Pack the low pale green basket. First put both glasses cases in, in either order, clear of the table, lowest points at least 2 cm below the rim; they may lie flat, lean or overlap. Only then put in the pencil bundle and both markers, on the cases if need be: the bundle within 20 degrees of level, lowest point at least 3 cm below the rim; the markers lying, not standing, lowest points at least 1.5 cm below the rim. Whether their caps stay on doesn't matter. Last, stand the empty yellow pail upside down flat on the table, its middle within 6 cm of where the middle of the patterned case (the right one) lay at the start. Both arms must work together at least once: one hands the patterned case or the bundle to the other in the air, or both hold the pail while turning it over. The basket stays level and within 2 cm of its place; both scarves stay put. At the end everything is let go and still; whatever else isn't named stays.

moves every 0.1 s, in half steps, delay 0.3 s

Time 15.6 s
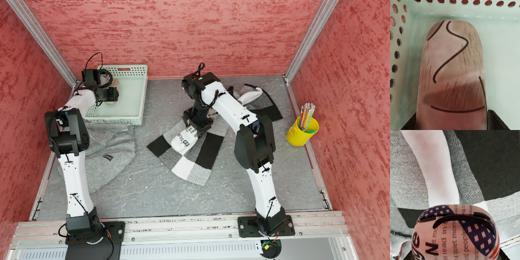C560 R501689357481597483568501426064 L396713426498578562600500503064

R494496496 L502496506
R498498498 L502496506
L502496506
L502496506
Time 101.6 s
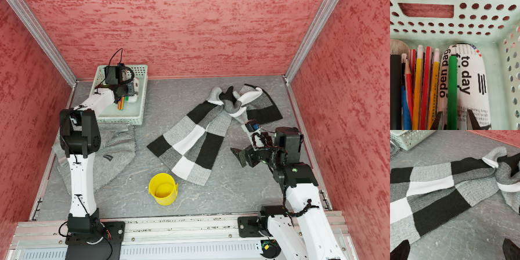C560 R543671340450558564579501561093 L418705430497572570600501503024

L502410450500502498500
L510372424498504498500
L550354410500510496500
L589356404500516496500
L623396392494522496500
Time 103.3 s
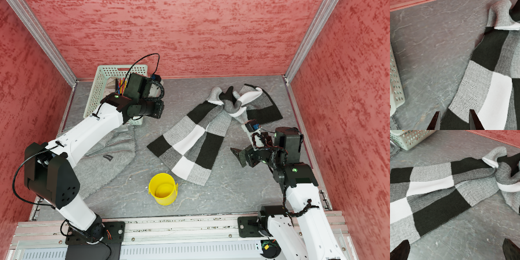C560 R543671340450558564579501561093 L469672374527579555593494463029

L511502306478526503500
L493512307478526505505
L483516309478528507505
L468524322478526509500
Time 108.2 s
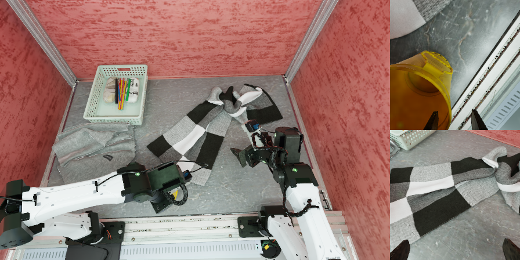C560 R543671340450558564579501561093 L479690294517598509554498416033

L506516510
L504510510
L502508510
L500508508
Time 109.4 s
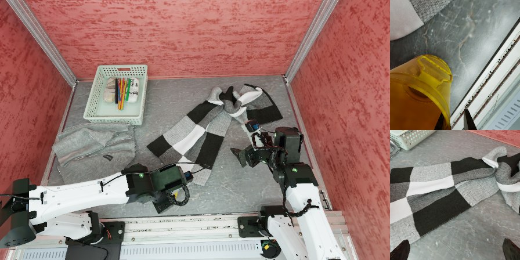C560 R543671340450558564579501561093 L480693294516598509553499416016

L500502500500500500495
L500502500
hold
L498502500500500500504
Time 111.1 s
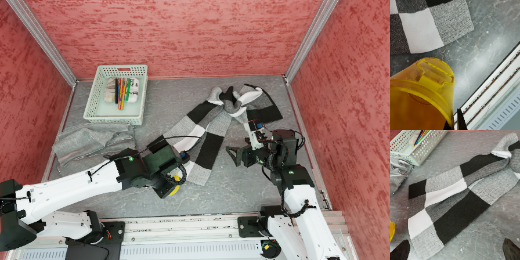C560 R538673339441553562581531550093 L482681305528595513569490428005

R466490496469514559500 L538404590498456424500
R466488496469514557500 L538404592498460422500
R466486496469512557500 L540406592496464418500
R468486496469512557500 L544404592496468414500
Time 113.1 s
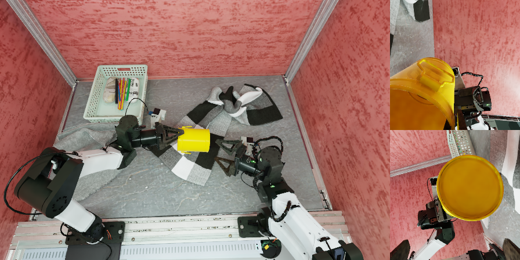C560 R521674333416515552501597474093 L492670347597510521510401498005

L496472494510506492500
L496474494510506492500
L498476496510506492500
L498476496510506492500
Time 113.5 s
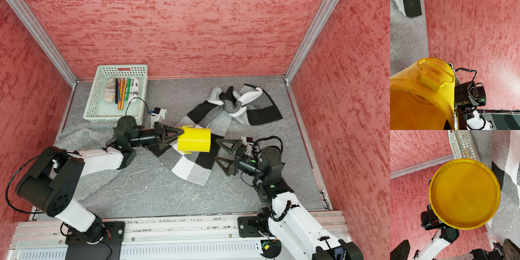C560 R520673333415514552499596473093 L493668346598506519507400496005

L496476496510504492500
L496476496510504492500
L496474496510504492500
L498474496510504494500
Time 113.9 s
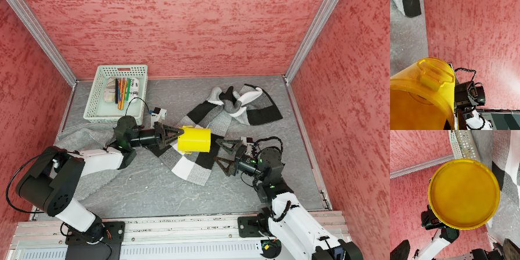C560 R520673333415513552499596474093 L493668346598506518506400496005

L498474496510504494500
L498476496510504494500
L498474496510504494500
L498474496508504494500
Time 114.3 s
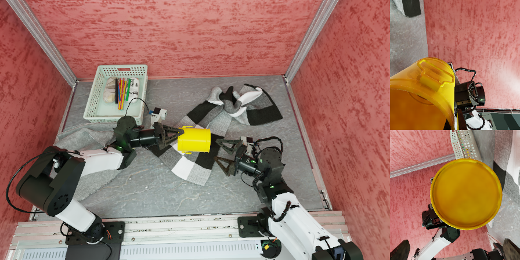C560 R520673333415512552498597475093 L493668346598505518506400496005

L498476496510504494500
L498476496510504494500
L498474496510504494500
L498476496508504494500
L498474496510504494500
L498474496510504494500
L498474496510504494500
L498474498510504494500
L498474496510504494500
L498476496508504494500
L498476498508504494500
L498476498508504494500
L498476498508504494500
L498476498510504494500
L498476498510504494500
L498478498508504494500
L498480498506502494500
L498480500506502496500
L498482500506502496500
L498484500506502496500
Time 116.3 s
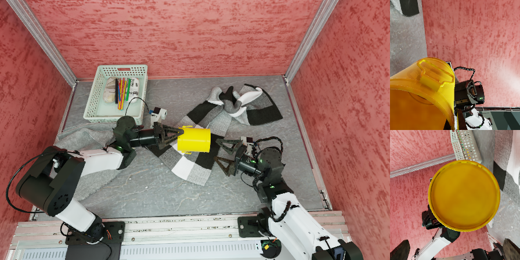C560 R520673333415512552498597475093 L492667345598504517505400495005

L498484500506502496500
R479504511500500502500 L498484500506502496500
R459506520 L498484500506502496500
R444506531504502506500 L500484500506502496500
R446498543508508508500 L500486500
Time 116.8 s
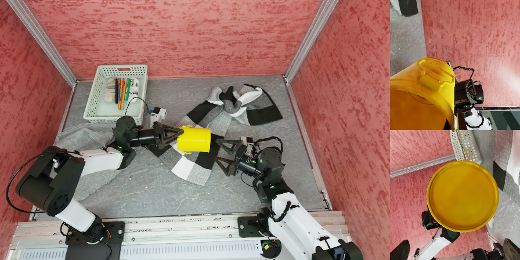C560 R520673333415512551498597475093 L492667345598504517505400495005

R461476554516512511500 L500488500
R473460561519512513500 L504488496
R487460563516510511500 L506490492
R493466564514510509500 L509490488504506498500
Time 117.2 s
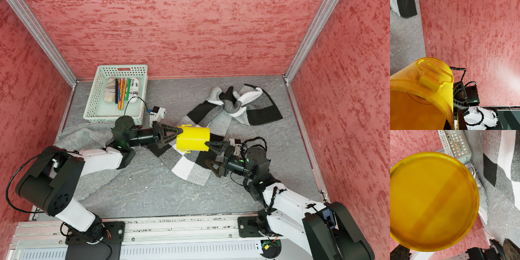C560 R511680334413517546501595468093 L491666346598503518504400494005

R497474556510508506500 L509488486504508498500
R500482550508508506500 L509490486502506498500
R502486544508506504500 L511490486502506498500
R502488534506506504500 L509490488504506498500
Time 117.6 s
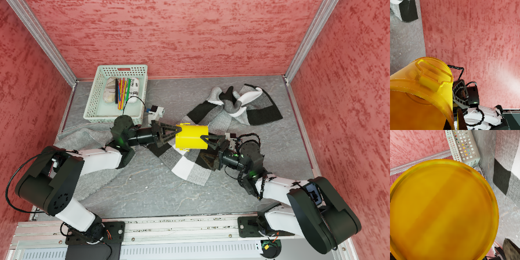C560 R507679340413512548498596472093 L491666347598503520504400494005

R504490532504506502500 L509488488504506498500
R502492532504504502500 L509488488504506498500
R502494536 L509488488504506498500
R502496536 L509488488504506498500
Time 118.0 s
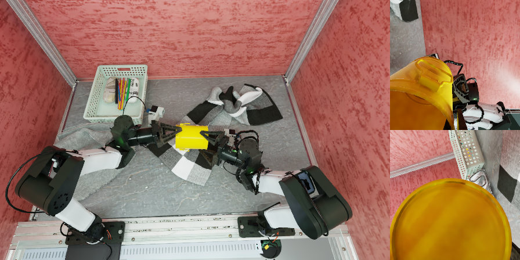C560 R507678344414510549497596474093 L491666347598503520504400494005

R503494528 L508488490504506498500
R503490520 L508488490504504498500
R503488516 L508488492504504498500
R503488516 L508488492
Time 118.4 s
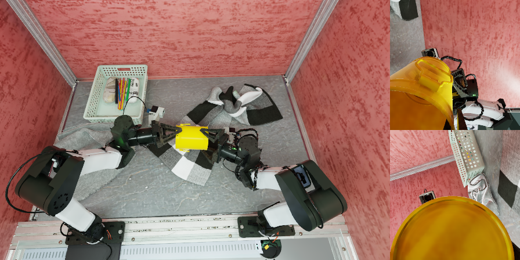C560 R507679347414510550496596474093 L491666347598503519504400494005

R501488516 L506488494
R501488516504502502495 L506490496
R501488516504502502495 L506488496
R501490516504502502490 L506490496
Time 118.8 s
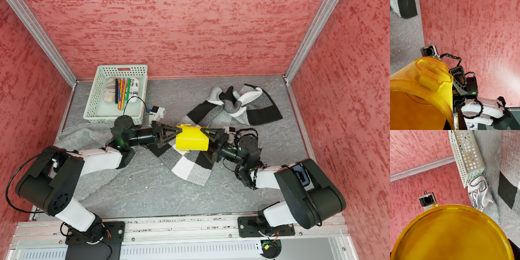C560 R507679348414510551496596474093 L491666346598503518504400494005

R501492514504502502490 L506490496
R501492514504502502495 L506490496
R501492514502502502495 L506488496
R501492514502502502495 L506488496
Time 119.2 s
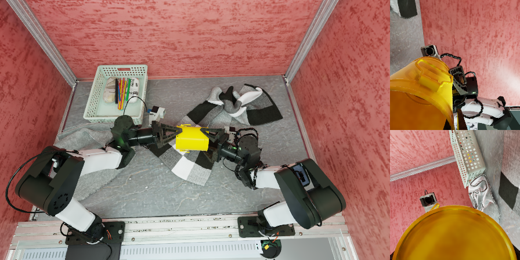C560 R507679348414510551496597474090 L491666346598503518504400494005

R501492514502502502505 L506490496
R501492514 L506490496
R501492514 L506490496
R501492514 L506490496
R501492514 L506490496
R501492512 L506488496
R502492508 L506490494
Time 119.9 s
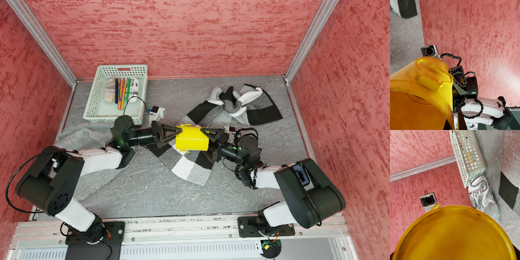C560 R507679348414510551496597474089 L491666346598503518504400494005

R502492508 L506490494
R502492506 L506490494
R502492506 L506490494
R502492506 L506490494
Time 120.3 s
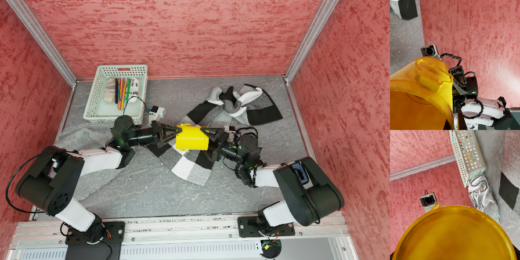C560 R507679349414510550496597474089 L491666347598503519504400494005

R502492506 L506490494
R502492506 L506490494
R502492506 L504490494
R500494506 L504492494
R500496504 L504494492
R500496504 L504494492
R500496504 L504494492
R500496504 L504494492
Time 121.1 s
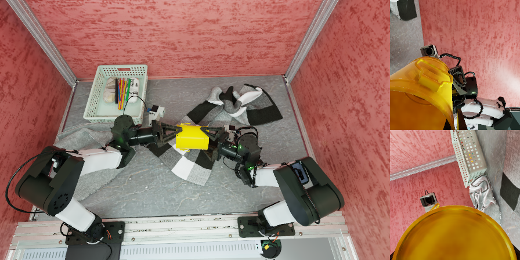C560 R507679349414509550496597475089 L491665347598503519504400493005

R500496504 L504494492
R500496504 L504494492
R500496504 L504494492
R500496504 L504494492502502498522
R500496502 L504496492502504498522
L500500496500502500514
L488508509496496502500
R502504498 L487512511494494504500
R502504498 L487512511494494504500
R532504502504502496500 L461510512494494504500
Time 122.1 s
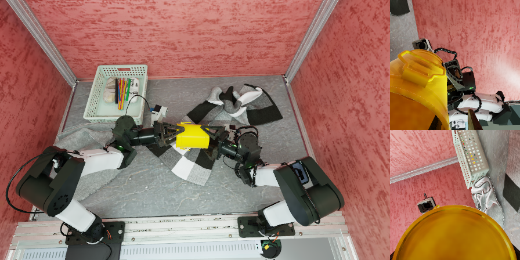C560 R507678350414508551494596474090 L493663344599500515502401490026

R562504505506502494500 L435510515494494504500
R599502533513516479500 L409506518502488506500
R614502547520526465500 L393510523508480510500
R612500545522526449500 L417520524515470519500
R606494547523526441500 L443530529519462525500
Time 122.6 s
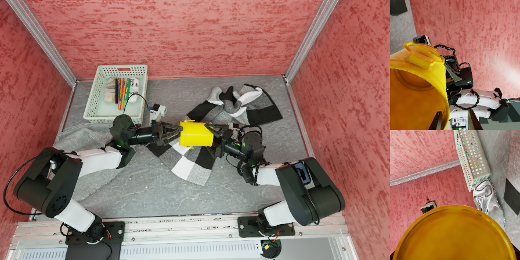C560 R513677353417508555493597476090 L490661345599499514501401487026

R612496537517526433500 L458542536521458531507
R619504528511528428500 L460554544520452535507
R626512508504528426500 L458562546520448541506
R628516494498526424500 L454566544520448545500
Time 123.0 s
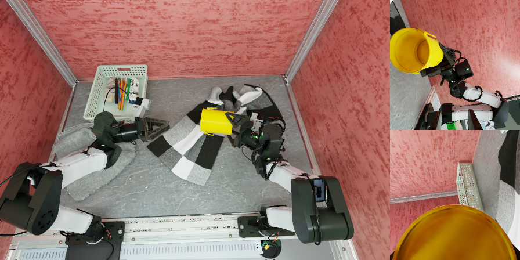C560 R534672364433515573510599489089 L480653346598499522505405469028

R627522476488522423500 L446568539520448549500
R624524466482520423500 L440572537517450553500
R619534450472516425500 L436580533515452557506
R613542437463514426500 L435584529515454559506
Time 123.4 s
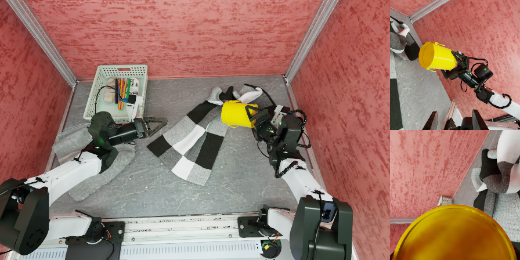C560 R556669369458529586540591488089 L478651348592504538523415453035

R608552425455510430500 L429586525513456563506
R602556417449506432500 L425586518513458565500
R592560410443502437500 L421588514511460569500
R585562406439498443500 L420590508509462570500
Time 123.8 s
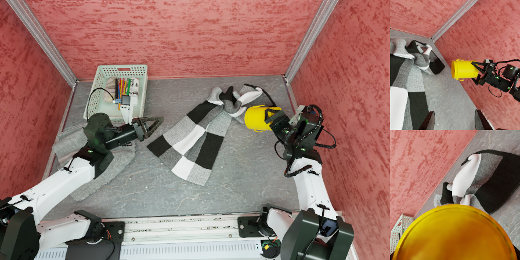C560 R578671365487549586566569471089 L474651349583512554546432443041

R571556405438494451500 L418594504505464572500
R563554405438492459500 L416592502503466572500
R548560410439488469500 L418592500501470568506
R538566416445488475500 L420588498499472566506
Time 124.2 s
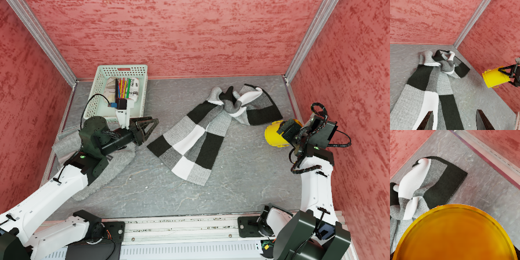C560 R595677354512569572579537452089 L468652349572520567567455441043

R519572435457488484500 L424586496495474560500
R504576452468488490500 L428582495491476554500
R492578466478488497500 L434580497490478548500
R487572475486490501500 L440578497488480541500
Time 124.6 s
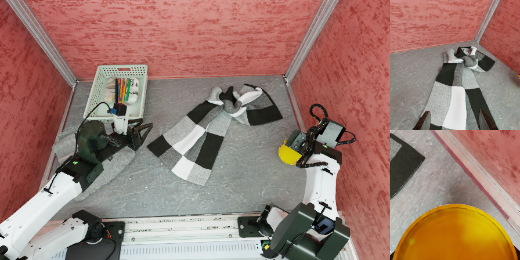C560 R605684343525581553583510445089 L461654348559529575580480444048

R491546486494492502500 L450574500484482533500
R492524494498494502500 L456572502483484525500
R492516494498494502500 L460568502483484521500
R488518491496494504500 L462564502483484517500
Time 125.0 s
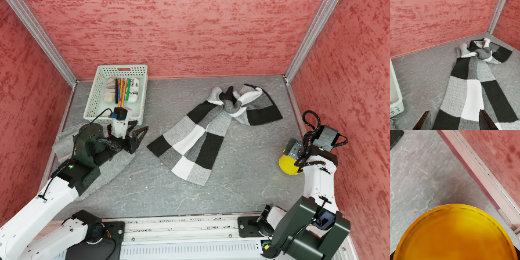C560 R606693339527586544585501447089 L457656346552534579584495447048

R486520489496494506500 L462562502483484515500
R486520489496494506500 L464562502483486515500
R486520489496494506500 L464562502483486515500
R484520489496494506500 L464562502481486515500
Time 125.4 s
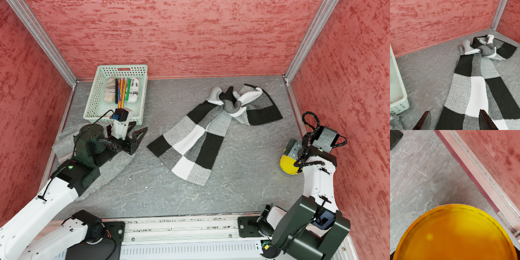C560 R607693339528585545585500447089 L456657346550535579585498447048

R484520489494494506500 L464562502481486515500
R485520487494494506500 L464562502481486513500
R485520487494494506500 L464560504483486513500
R484520489496494506500 L464558504483484513500
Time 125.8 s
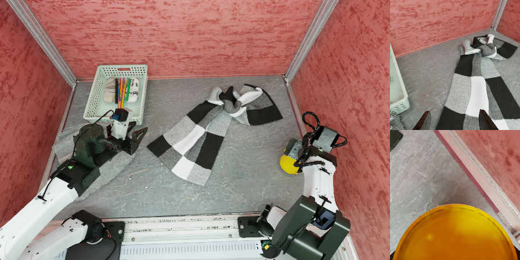C560 R607693339528584546585500447089 L456657346550536579585498447048

R484520489496494506500 L464558504483484513500
R484520489496494506500 L464558504483484513500
R485520487494494506500 L464558504483486513500
R485520487494494506500 L464558504483486513500
R484518489496494506500 L466558504483486513500
R484518489496494506500 L466558504483486513500
R484518489496494506500 L464558504483484513500
R484516489496494506500 L464560504483484513500
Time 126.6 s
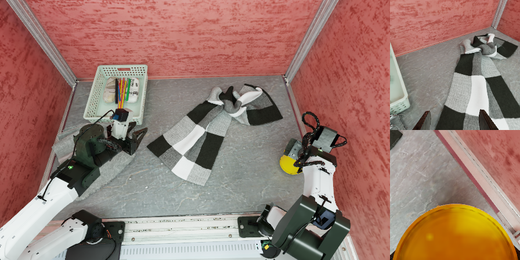C560 R607693339528585545585500447090 L456657346550536579585498447048

R486516489496494506500 L466558504483486513500
R486516489496494506500 L466558504483486513500
R486516489496496506500 L466558504483486513500
R486516491496496506500 L466558504483486513500
R486516491496496506500 L466558504483486513500
R484516491496496506500 L470556503483488511500
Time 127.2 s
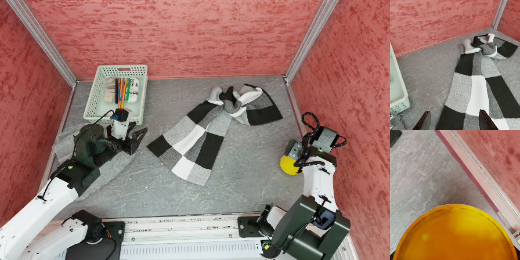C560 R607693339528585545585500447089 L456657346550536579585499447048

R484516491496494506500 L474548503488490509500
R484516491496494506500 L482532501492492506500
R484516491496496506500 L490516502496496504500
R484516491496496506500 L492510502
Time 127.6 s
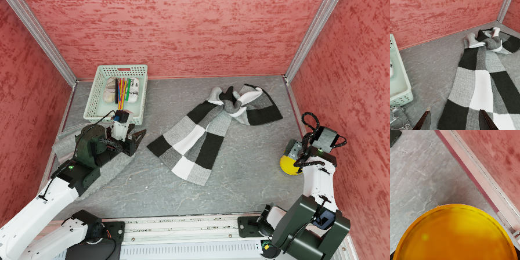C560 R607693339528585545585500447089 L454661346546541579587499450048

R484516491496496506500 L494510502
R486516489496496506500 L492510502
R486516489496496506500 L494508502
R486514491496496506500 L494508502
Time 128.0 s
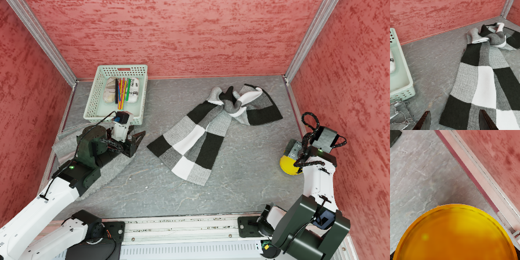C560 R607693339528585545585500447089 L453663346544543579587500451048

R486512493498496506500 L494508502
R488512493498496506500 L494508502
R488510493498496506514 L494508502
R488510493498496506506 L494508502
R488510493498496504500 L494508502
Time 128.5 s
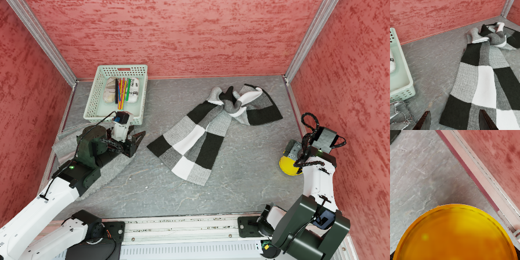C560 R607694339528585545585500447090 L453663346544543579587500451048

R488510493498496504500 L496506502
R488510493498496504500 L498506500
R488512491496496506500 L498506500
R486490489496496506500 L498506500
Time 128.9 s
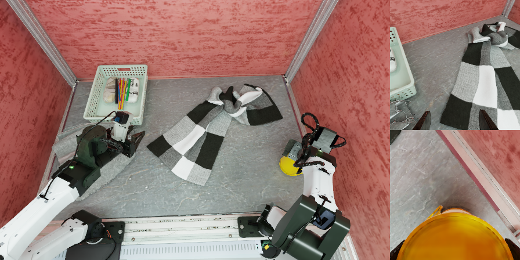C560 R607694339528585545585500447094 L453663346543543579588500452048

R485466485496496506500 L498506500
R481440479498496504500 L498504500
R479418475 L498504500
R474422465
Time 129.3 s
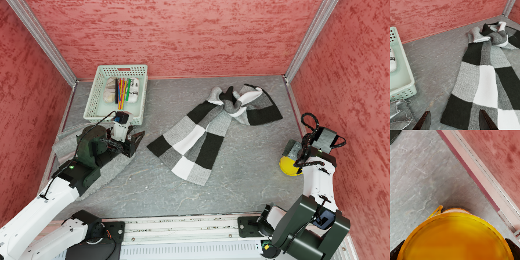C560 R606694338527585544585500447094 L453664346543544579588500452048

R466438454494498506500
R466462452490498510500
R468474454490498510500
R476488467490498508500
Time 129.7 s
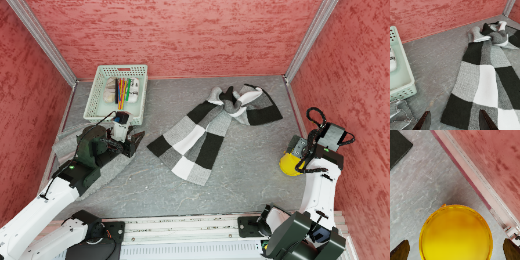C560 R605681337529583548585500448094 L452664346543544579588500452048

R481494477492498508500
R487498485494498506500
R488496489496498504500
R490496494
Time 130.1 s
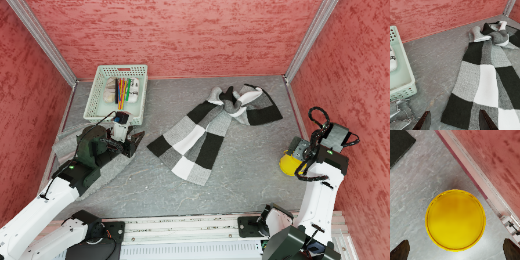C560 R602677332528585545585500448094 L452664346543544579588500452048

R490494494
R492494494
R492494494
R492494494
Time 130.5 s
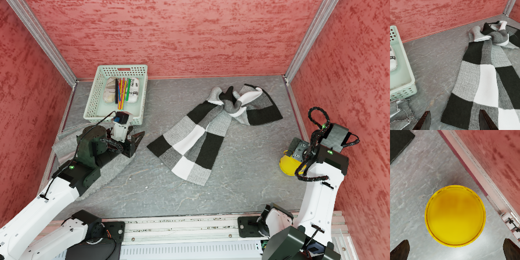C560 R602677331527586544585500448094 L452664346543544579588500452048

R492494494
R492494494
R492494494
R492494494
R492494494
R492494496
R494494498
R496496500
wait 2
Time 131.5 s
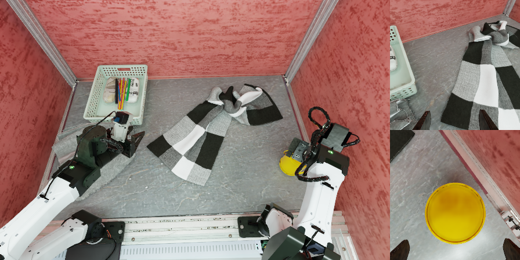C560 R601677330527586543585500448094 L452664346543544579588500452048

hold
hold
hold
hold
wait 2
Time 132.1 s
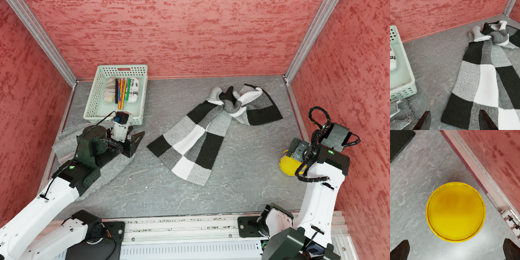C560 R601677330526586543585500448094 L452664346543544579588500452048

hold
hold
hold
hold
